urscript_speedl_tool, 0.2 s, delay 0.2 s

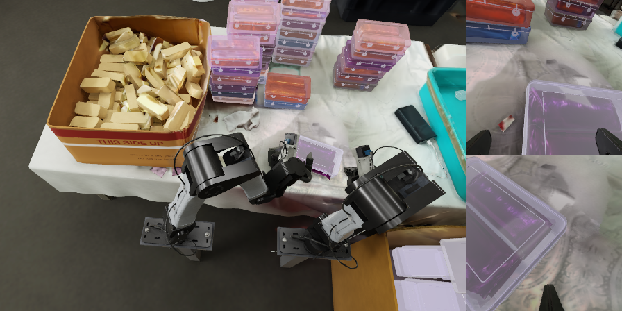R 372 813 370, -28 62 73, 94 2 35, 0. L 209 792 423, 48 36 80, 88 -26 -40, 92. Camera 839, 1 89 46, 100 -1 0

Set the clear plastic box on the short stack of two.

speedl(in_tool([0.000, 0.001, 0.001, 0.00, 0.00, 0.00]), a=5) # right
rq_move(255) # right
speedl(in_tool([0.002, -0.004, 0.001, 0.03, 0.01, 0.00]), a=5) # left
rq_move(1) # left
